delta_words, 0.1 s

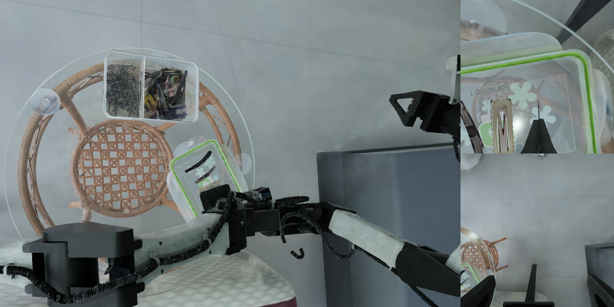R 648 485 127, 0 88 47, 100 0 -1, 94. L 348 778 -90, 33 94 10, 32 -1 -95, 1. Camera 898, 44 90 3, 90 -44 0

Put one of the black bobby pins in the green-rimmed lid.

R right 0 tipaway 0 open 1 L right 3 away 2 tipaway 1 close 1
